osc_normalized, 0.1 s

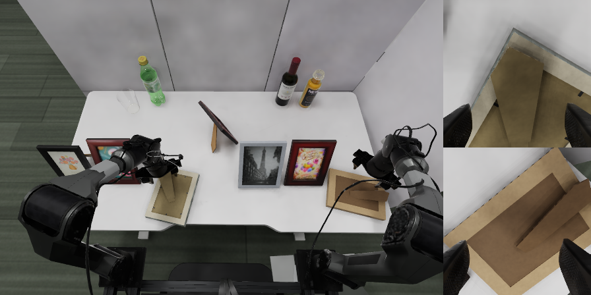R 275 -467 114, 5 -16 -99, -78 -62 6, 73. L 269 208 70, -3 -2 -100, 35 -94 1, 75. Camera 3 -5 848, 44 2 -90, 3 -100 -1

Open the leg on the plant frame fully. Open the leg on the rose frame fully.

[-0.018, -0.027, -0.021, -0.008, -0.010, -0.109, -0.51, 0.003, -0.001, 0.002, 0.000, 0.000, 0.000, -0.55]
